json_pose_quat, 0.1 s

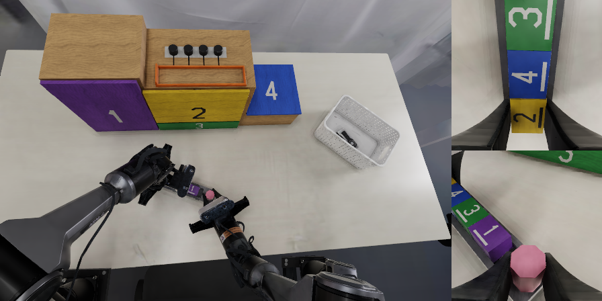R 222 -25 40, 76 32 -57, 40 -92 1, 24. L 283 125 34, 9 16 -98, -92 38 -2, 26. Camera 150 -6 707, 29 -10 -95, -5 -99 9
{"right": {"position": [0.222, -0.025, 0.040], "rotation": [0.090, -0.867, -0.181, -0.455], "gripper": 0.024}, "left": {"position": [0.283, 0.125, 0.034], "rotation": [0.081, -0.553, 0.828, 0.043], "gripper": 0.026}}

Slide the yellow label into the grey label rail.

{"right": {"position": [0.220, -0.025, 0.037], "rotation": [0.087, -0.870, -0.184, -0.449], "gripper": 0.000}, "left": {"position": [0.278, 0.113, 0.034], "rotation": [0.073, -0.557, 0.826, 0.038], "gripper": 0.000}}
